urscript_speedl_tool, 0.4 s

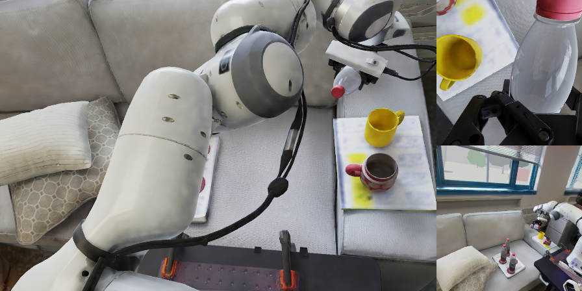R 158 814 670, -20 98 0, -79 -16 58, 66. Camera 1069, -22 82 53, 97 26 0

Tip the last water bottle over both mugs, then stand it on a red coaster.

speedl(in_tool([0.251, 0.236, 0.208, -0.30, 0.65, 0.43]), a=5)
rq_move(175)
